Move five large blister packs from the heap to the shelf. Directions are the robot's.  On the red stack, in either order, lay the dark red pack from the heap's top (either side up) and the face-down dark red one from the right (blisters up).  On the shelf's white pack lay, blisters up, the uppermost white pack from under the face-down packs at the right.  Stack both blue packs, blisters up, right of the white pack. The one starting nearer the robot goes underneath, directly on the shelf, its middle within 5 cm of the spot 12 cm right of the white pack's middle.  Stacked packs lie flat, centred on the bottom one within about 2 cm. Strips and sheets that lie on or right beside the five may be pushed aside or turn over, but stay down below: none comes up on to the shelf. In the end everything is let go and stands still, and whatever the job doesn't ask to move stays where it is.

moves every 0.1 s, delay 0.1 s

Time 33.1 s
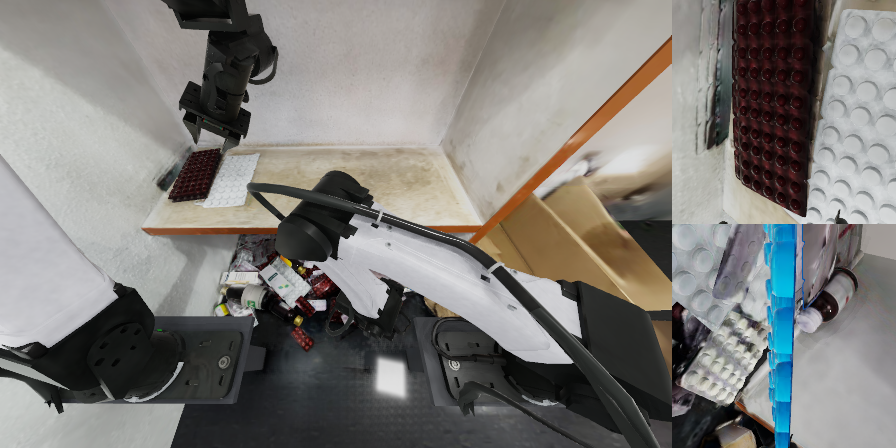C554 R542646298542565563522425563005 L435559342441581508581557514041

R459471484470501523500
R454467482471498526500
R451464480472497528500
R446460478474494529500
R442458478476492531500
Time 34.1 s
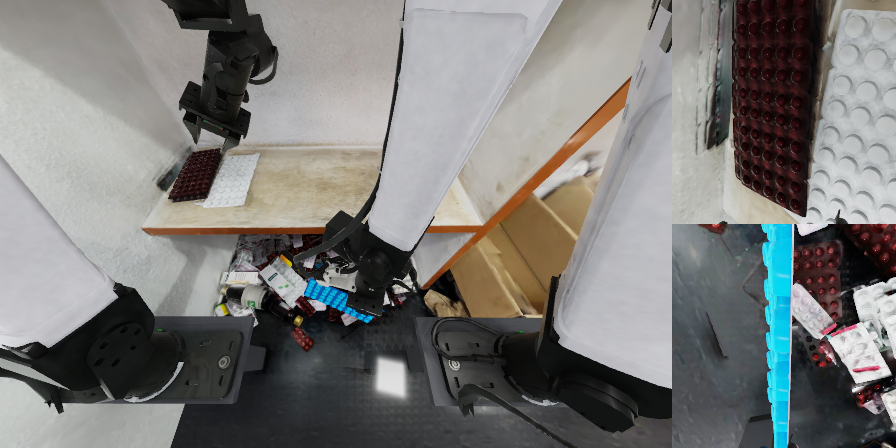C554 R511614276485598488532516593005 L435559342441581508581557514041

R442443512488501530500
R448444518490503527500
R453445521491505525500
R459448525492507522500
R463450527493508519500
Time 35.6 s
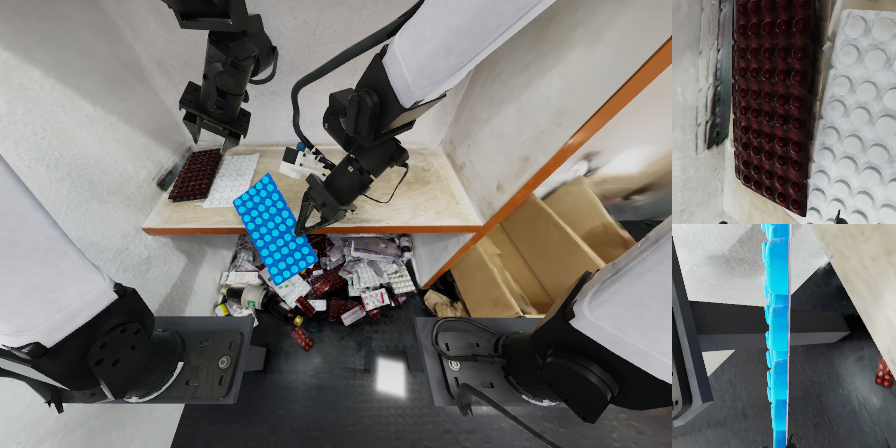C554 R482569297428560464536575555005 L435559342441581508581557514041

R494477550485522499500
R495478553485523498500
R496479559485524497500
R497480562485524497500
R497485562487524497500
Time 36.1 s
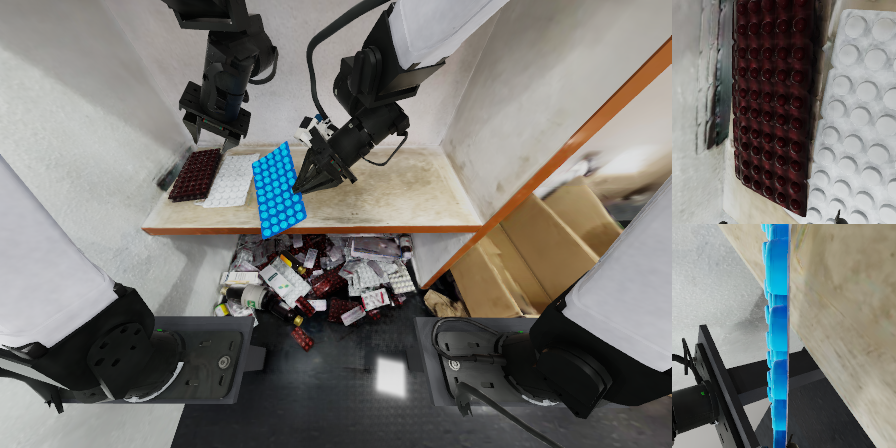C554 R481561315421555473549583526005 L435559342441581508581557514041

R498488561488523497500
R497495554490520497500
R497500550493517498500
R497501535497512498500
R498498523500508498500
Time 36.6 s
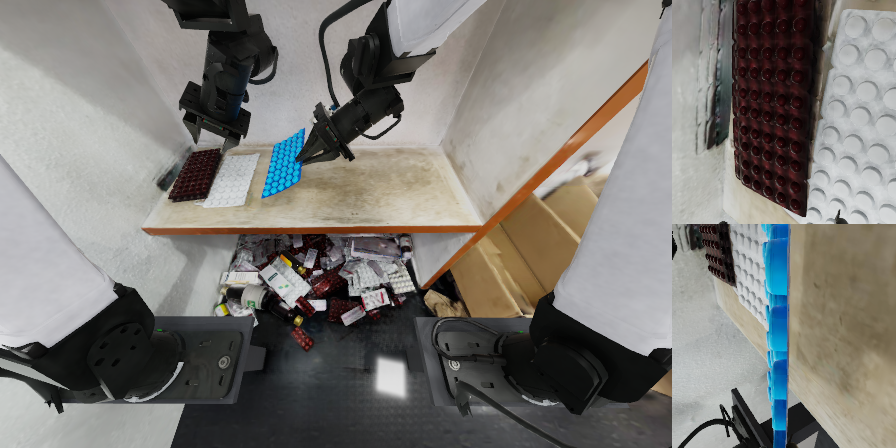C554 R481561333417553483554584500005 L435559342441581508581557514041

R499494517502505499500
R499493517504504499500
R498493517505503499500
R499494516505503499500
R500496513504503499500
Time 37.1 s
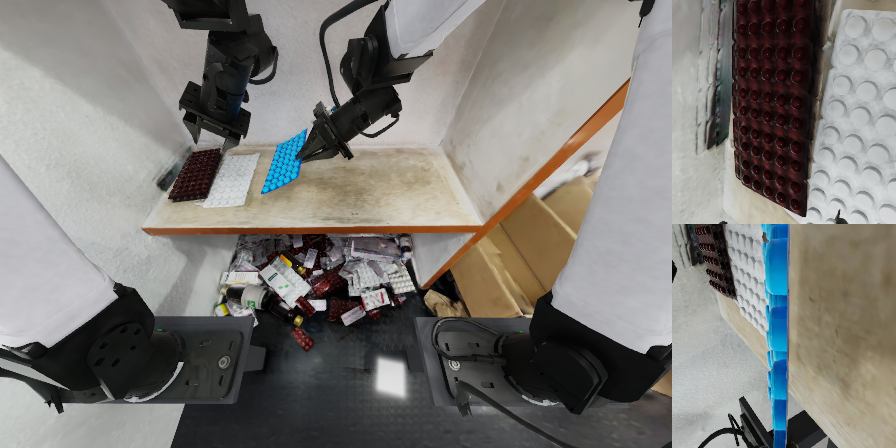C554 R480561335417553484554584496005 L435559342441581508581557514041

R501500508503502498500
R501500505
R500500503
hold
hold
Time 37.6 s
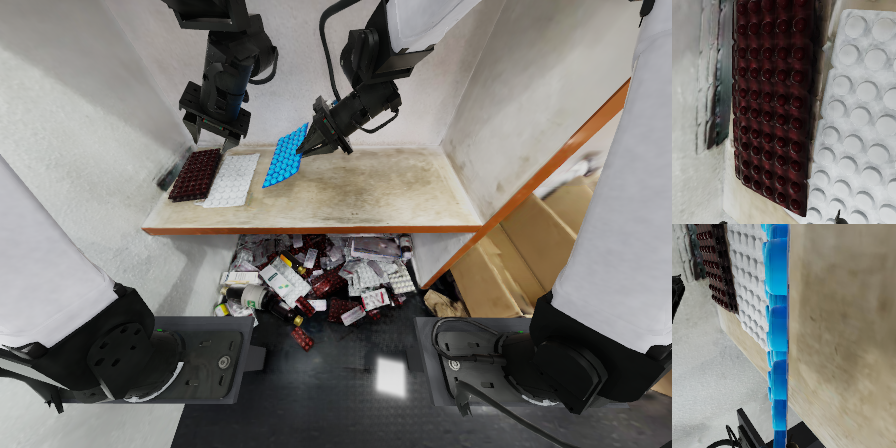C554 R480560338417555488556583497005 L435559342441581508581557514041

hold
hold
R498505500 L504502485500496499500
R496511499 L508504470501492499500
R496517498 L514507449504486499500
R496521495497500499500 L518510438507481498500
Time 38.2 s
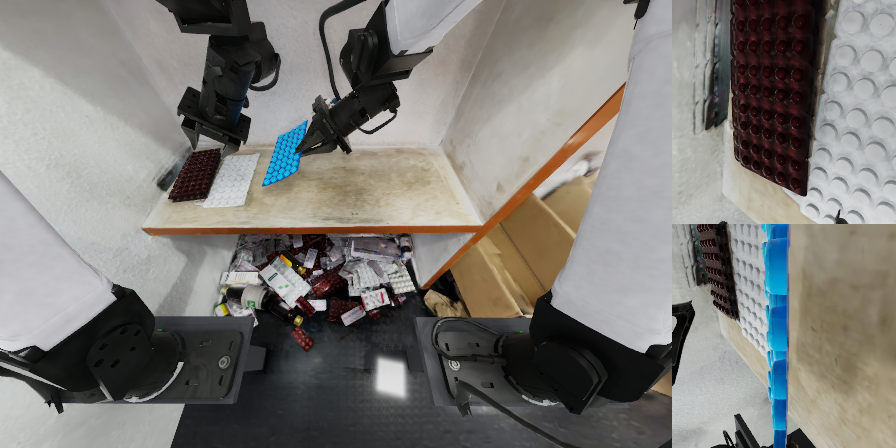C554 R480561340417554490555584500005 L436560336441580505580558515041

R496524493496500499500 L518513436509478497500
R496526490495500499500 L516516440511476497500
R498522488494499498500 L514518447512476497500
R498516486494499498500 L513519452511477498500
R498510487496499498500 L512521456511478498500
